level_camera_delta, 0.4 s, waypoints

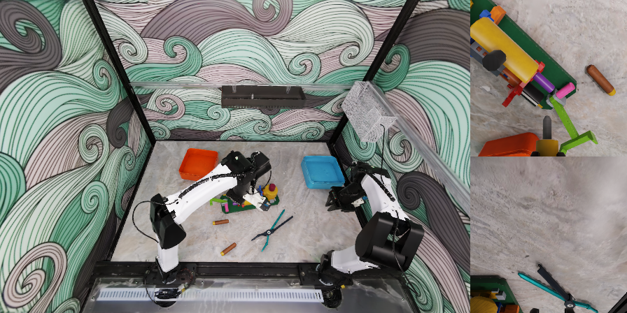R 400 750 358, -28 96 1, 10 4 -99, 18. L 26 668 365, 2 98 19, -58 16 -80, 13. Camera 887, 0 76 65, 100 -1 0

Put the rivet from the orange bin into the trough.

R500500500500500500499 L604595431521529539487
